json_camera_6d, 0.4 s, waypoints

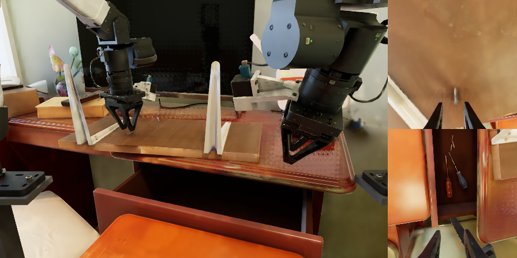R 149 32 416, -16 78 61, 39 -52 76, 31. L -174 -9 715, 6 93 36, 83 15 -54, 28. Camera 464, -2 -95 -31
{"right": {"position": [0.149, 0.032, 0.416], "rotation": [-0.908, -0.361, 0.215, 0.387, -0.518, 0.763], "gripper": 0.031}, "left": {"position": [-0.174, -0.009, 0.715], "rotation": [0.559, -0.328, 0.761, 0.827, 0.153, -0.542], "gripper": 0.028}}

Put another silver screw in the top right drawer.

{"right": {"position": [0.149, 0.032, 0.416], "rotation": [-0.907, -0.361, 0.215, 0.387, -0.518, 0.763], "gripper": 0.030}, "left": {"position": [-0.174, 0.006, 0.717], "rotation": [0.560, -0.311, 0.768, 0.827, 0.154, -0.540], "gripper": 0.029}}
